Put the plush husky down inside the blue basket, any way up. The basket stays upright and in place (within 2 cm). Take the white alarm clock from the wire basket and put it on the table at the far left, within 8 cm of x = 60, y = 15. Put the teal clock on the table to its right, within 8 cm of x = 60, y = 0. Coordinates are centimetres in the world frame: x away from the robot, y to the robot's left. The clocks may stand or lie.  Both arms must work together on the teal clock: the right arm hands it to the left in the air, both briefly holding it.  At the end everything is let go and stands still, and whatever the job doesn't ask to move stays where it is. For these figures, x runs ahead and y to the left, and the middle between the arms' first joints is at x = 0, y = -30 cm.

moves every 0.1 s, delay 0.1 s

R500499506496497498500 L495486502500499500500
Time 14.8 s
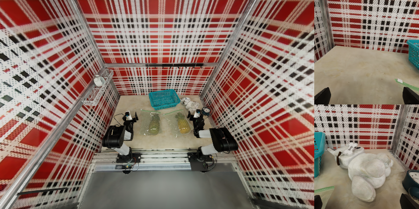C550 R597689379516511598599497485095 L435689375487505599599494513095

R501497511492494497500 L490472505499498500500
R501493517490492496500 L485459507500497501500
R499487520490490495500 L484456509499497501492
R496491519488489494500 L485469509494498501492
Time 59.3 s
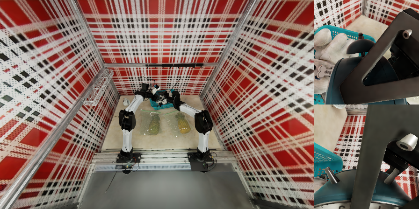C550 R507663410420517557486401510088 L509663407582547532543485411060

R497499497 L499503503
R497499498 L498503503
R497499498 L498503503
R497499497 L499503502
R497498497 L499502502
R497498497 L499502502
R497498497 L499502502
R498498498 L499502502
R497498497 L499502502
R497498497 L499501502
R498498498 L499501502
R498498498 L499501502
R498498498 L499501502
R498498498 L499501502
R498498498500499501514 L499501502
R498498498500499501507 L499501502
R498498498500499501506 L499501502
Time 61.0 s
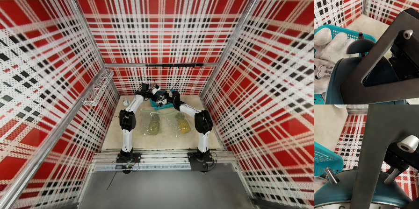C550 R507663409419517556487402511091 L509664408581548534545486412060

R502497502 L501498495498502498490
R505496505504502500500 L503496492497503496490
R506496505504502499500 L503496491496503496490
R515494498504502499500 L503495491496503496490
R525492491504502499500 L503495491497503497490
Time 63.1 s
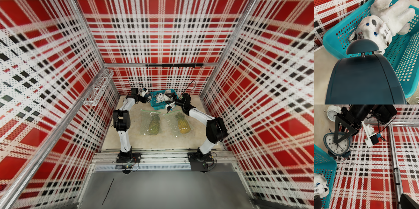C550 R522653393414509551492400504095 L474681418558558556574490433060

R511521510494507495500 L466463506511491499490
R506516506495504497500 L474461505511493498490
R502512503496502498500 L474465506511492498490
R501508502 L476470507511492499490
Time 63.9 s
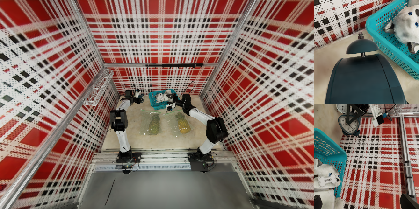C550 R525658395418516556487401510095 L453687423542559568586496450060

R499502501 L481498512508493499490
L485496511507495498490
L486502513506495498490
R500498500 L487506513506495498490
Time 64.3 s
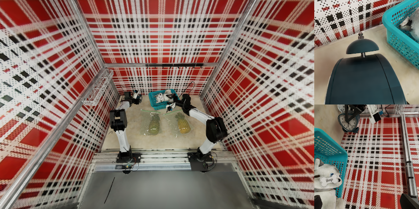C550 R525659395418517555487401511095 L447692425536559572590498457060

R500498500 L487512514506495498490
R500498500 L491505512506496498490
R500498500 L489505513506496498490
R500498500 L488504515506495498490
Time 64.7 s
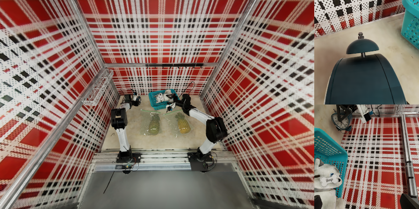C550 R525659395418517555487401511095 L442704427531561573593498462060

R500498500 L486508518507495499490
R500498500 L489503514506496498490
R499498500 L495497510506498498490
R499498500 L500489508507500498490
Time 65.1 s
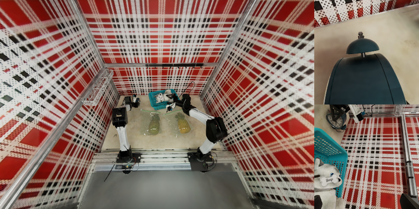C550 R525659395418516556487401511095 L438712430526561575595499467060

R499498500 L503493506505500498490
L503497505504501497490
L504501503503501497490
L504505500502501497490
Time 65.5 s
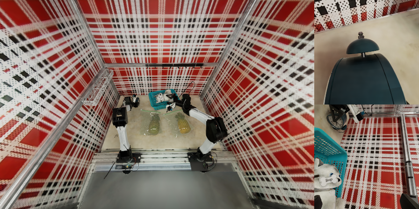C550 R525659395418516556487401510095 L437713432525557578595501468060

L504505498500501497490
L505505497499501497490
L505505497498501497526
L505505496497501497526
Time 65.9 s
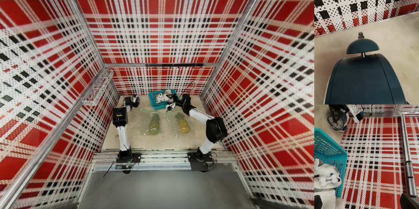C550 R525659395418516556487401510095 L437713433525555580595502469061

L505505496497502497522
L505501496498502497500
L505498497498502497500
L505498497499502497500
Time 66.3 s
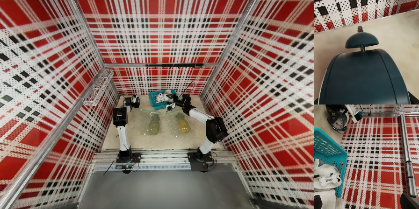C550 R525659395418516556488401510095 L437714432525556579595502469084

L501485490
L497471483
L494459479
L492449487504500500500
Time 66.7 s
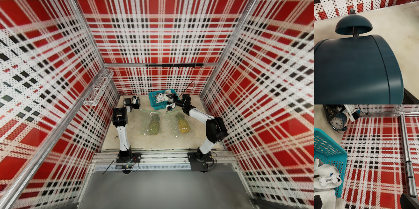C550 R525659395418516556488401510095 L438717428528560575595497468084

L493446492506500501500
L495456491505501501500
L496466488503501501500
L496470488
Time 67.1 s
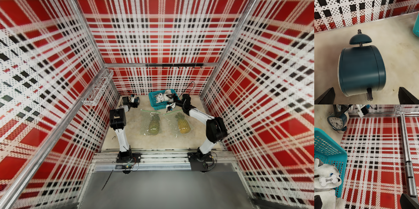C550 R525659395418516556488401510095 L436705425527557577595497468084

L496471491503501501500
L497471493503501502500
L497472494504501502500
L497473494504501502500
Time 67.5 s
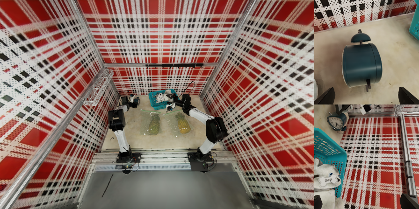C550 R525659395418516556488401510095 L435702422528558576595496469084

L497473494504501502500
L496473495504501502500
L497474496504501502500
L498476497504501501500
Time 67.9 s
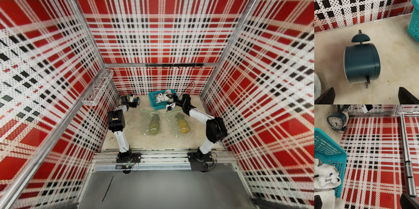C550 R525659395418516556488401510095 L435700421528559576595496469084

L499478498505501501500
L498479499505501502500
L498479500505501502500
L498478501505501502500
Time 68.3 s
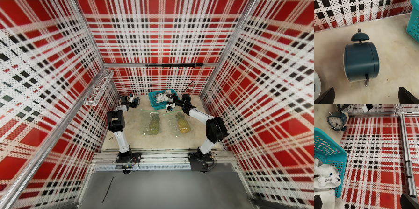C550 R525659395418516556488401510095 L435700420528559576595496468084

L498480501505501502500
L499486501503500501500
L500494501
hold
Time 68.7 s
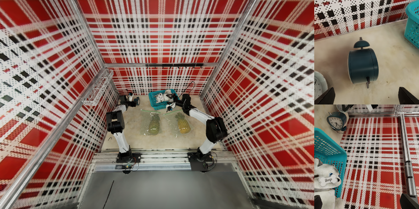C550 R525659395418516556488401510095 L434694420528556578595499468084

hold
hold
hold
hold
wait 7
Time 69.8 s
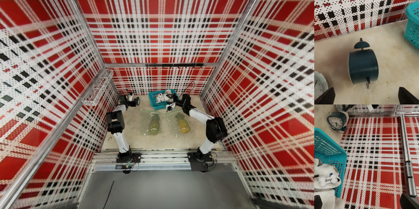C550 R525659395418516556488401510095 L434694420527556578595499468084

hold
hold
hold
hold
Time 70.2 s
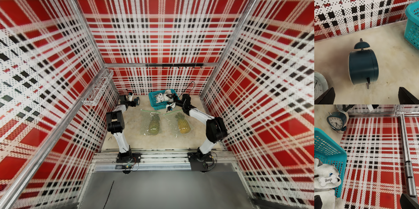C550 R525659395418516556488401510095 L434694420527556578595499468084

done
